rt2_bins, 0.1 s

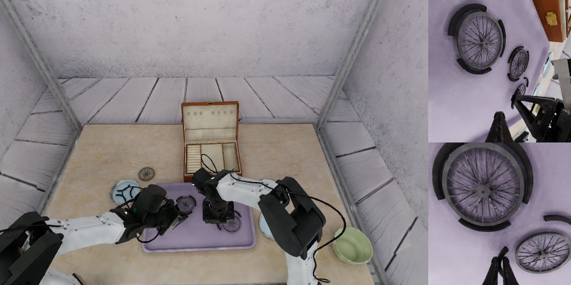R 253 -76 26, 0 1 -100, 2 -100 -1, 7. L 255 36 63, 36 -63 -69, 35 -59 72, 0. Camera -120 -51 869, 66 -2 -75, -1 -100 1

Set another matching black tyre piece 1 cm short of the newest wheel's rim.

0 128 128 128 128 128 128 250 128 128 128 128 128 128 255
